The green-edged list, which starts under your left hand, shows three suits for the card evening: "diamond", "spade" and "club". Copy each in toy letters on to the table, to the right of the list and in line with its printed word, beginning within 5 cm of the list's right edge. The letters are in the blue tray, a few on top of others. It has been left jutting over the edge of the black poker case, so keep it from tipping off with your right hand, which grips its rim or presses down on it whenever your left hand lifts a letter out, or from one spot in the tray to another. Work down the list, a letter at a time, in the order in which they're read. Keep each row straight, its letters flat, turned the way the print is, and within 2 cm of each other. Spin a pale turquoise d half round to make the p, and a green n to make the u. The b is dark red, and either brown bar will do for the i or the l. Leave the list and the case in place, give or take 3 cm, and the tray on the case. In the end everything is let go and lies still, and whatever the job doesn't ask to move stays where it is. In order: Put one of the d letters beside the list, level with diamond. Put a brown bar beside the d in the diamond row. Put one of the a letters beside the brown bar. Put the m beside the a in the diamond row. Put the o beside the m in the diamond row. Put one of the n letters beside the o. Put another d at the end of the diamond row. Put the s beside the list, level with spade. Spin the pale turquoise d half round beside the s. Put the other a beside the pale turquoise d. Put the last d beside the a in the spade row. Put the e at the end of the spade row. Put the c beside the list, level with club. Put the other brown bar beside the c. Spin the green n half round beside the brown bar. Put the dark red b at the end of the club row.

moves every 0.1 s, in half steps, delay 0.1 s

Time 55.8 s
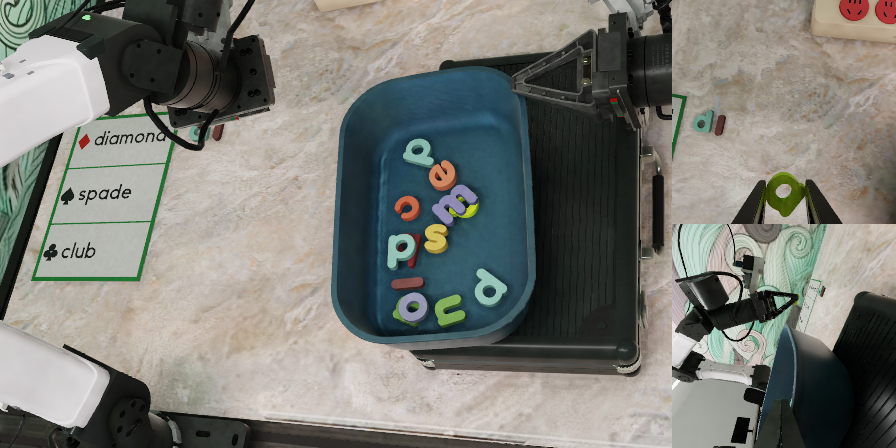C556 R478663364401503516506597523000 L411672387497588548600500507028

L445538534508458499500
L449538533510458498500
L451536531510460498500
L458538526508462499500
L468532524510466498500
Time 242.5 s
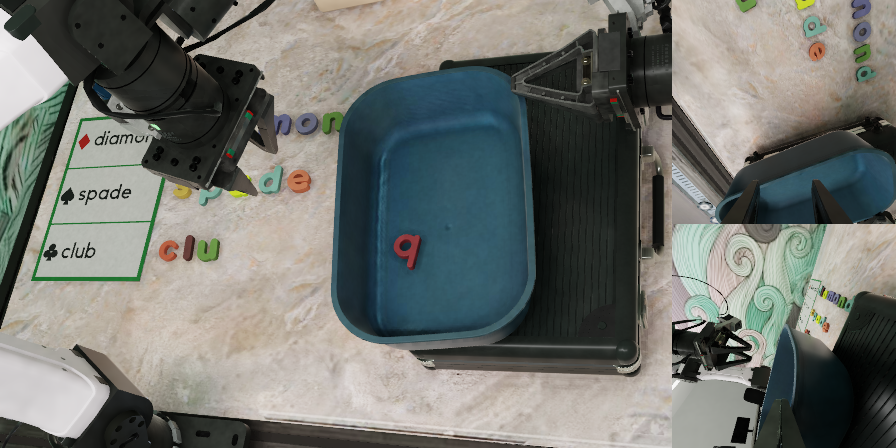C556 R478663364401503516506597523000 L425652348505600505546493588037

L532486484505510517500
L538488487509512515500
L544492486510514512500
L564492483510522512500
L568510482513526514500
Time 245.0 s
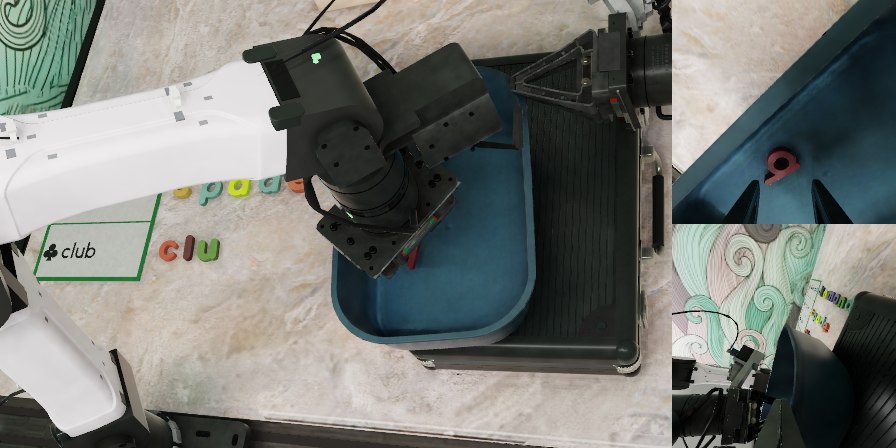C556 R478663364401503516506597523000 L450675339492599512572497570037

L493504507505502503500
L495502507
L497500505
hold
hold
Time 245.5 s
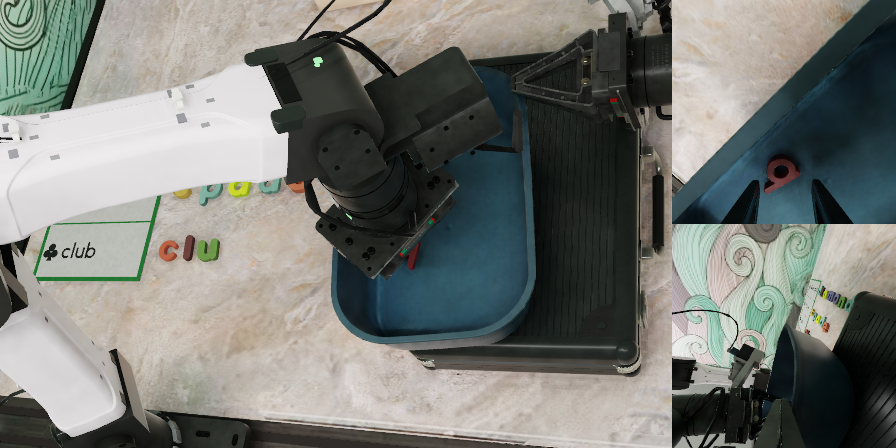C556 R478663364401503516506597523000 L449676339491599514573497569037

hold
hold
L500488502500500500495
L500478502500500500495
L499484504
L501490504500498498500
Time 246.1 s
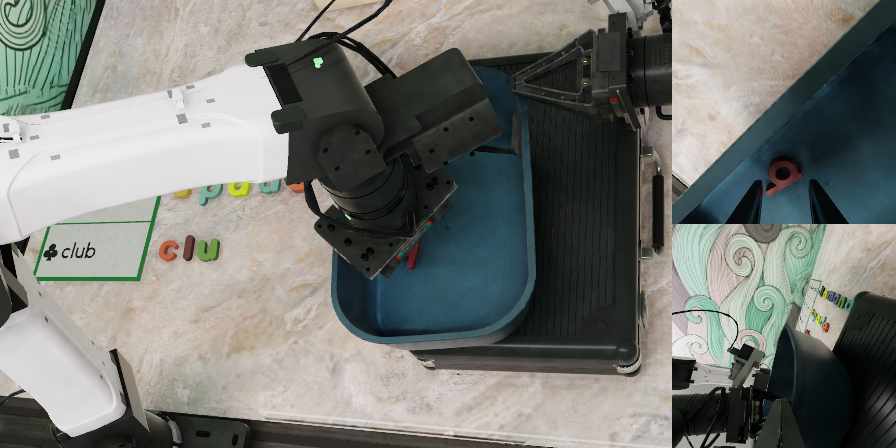C556 R478663364401503516506597523000 L449676339490599514573498568033

L501498506
L499502506500496498500
L501502504
hold
hold
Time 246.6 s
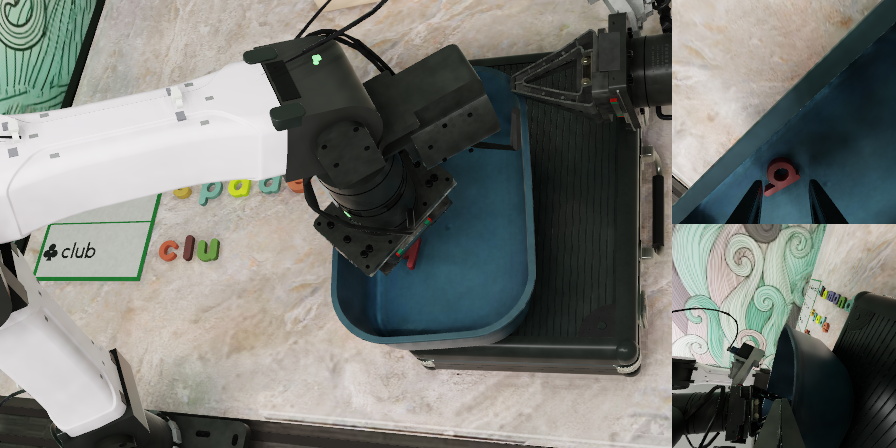C556 R478663364401503516506597523000 L449676340490599514573497569033

hold
L496506503498496502500
L494514503497494505500
L494518503497496507500
L496522499495496507500
L498516498497496505500
L498512498
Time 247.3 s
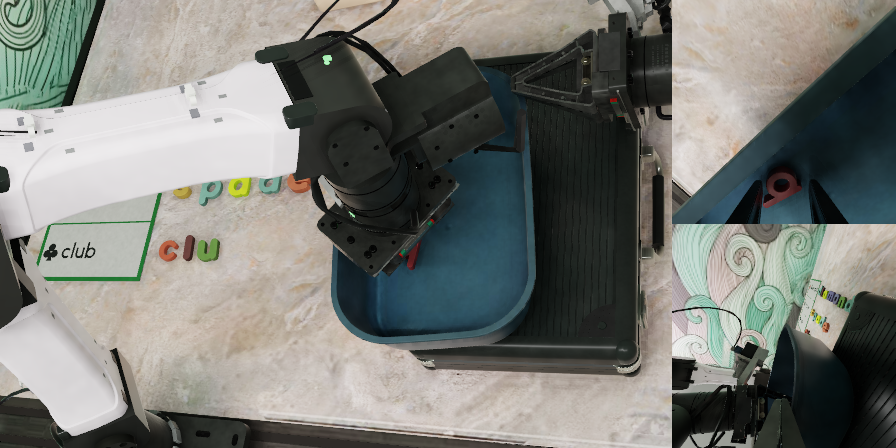C556 R478663364401503516506597523000 L448678340488598513572500569033

L498508498
L498508498
L500506498
L500504500498498502500
L500504498
L500504498
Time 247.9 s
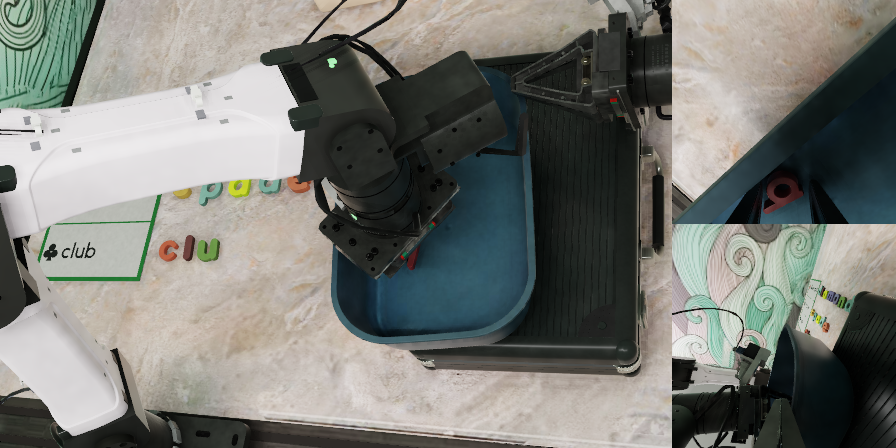C556 R478663364401503516506597523000 L448679340487598513572500569033

hold
hold
hold
hold
hold
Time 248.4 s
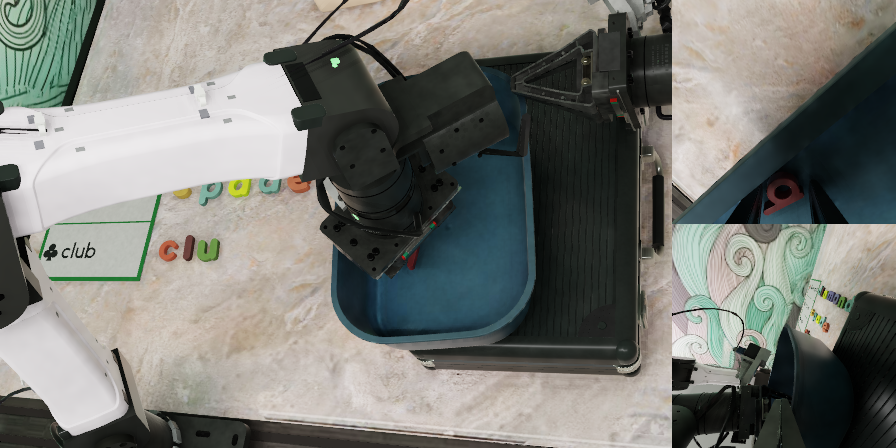C556 R478663364401503516506597523000 L448679340487598512571501570033

hold
L500502500498500500488
L500502500498500500488
L500502500500500500493
hold
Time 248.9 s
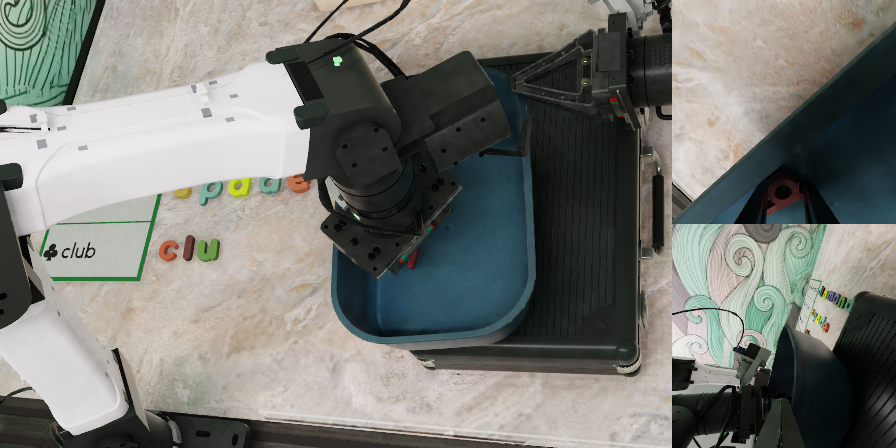C556 R478663364401503516506597523000 L448679340486598512571501570025

L502482500503500493500
L504464501506500487500
L504448501504502487506
L504434501504506487500
L502426500502520489500
L502422500503534491500
L498420500501548494500
